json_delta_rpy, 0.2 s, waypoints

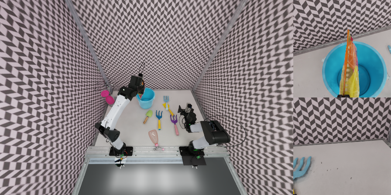R 378 -308 137, 99 -8 -11, -8 -100 -2, 93. L 417 131 384, 81 -15 -57, -25 -96 -10, 3. Camera -113 67 888, 64 1 -77, 0 -100 -2

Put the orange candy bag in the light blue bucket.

{"right": {"position": {"x": 0.0, "y": 0.0, "z": 0.1}}, "left": {"position": {"x": 26.2, "y": -7.1, "z": 26.0}, "rotation": {"roll": -2.5, "pitch": -6.4, "yaw": 0.6}, "grip": 0.00}}
